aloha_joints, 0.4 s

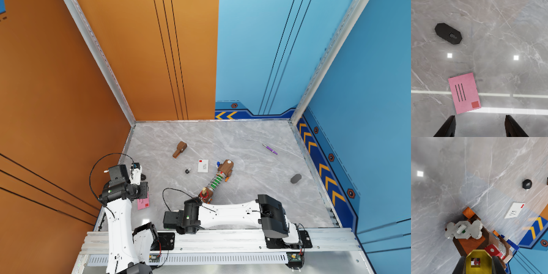R joints 86 121 103 -69 38 -22, 134 101 104, 62 -2 -79, 75 31 58, 27. L joints 22 49 47 -64 9 18, 188 356 143, 43 1 -90, 3 -100 0, 51. Camera -113 53 892, 63 0 -78, -1 -100 -2
[0.385, 0.860, 0.829, -1.119, 0.152, 0.318, 0.54, 1.497, 2.108, 1.790, -1.205, 0.663, -0.390, 0.29]

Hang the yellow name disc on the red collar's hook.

[0.385, 0.860, 0.829, -1.119, 0.152, 0.318, 0.54, 1.492, 2.103, 1.777, -1.191, 0.661, -0.396, 0.00]
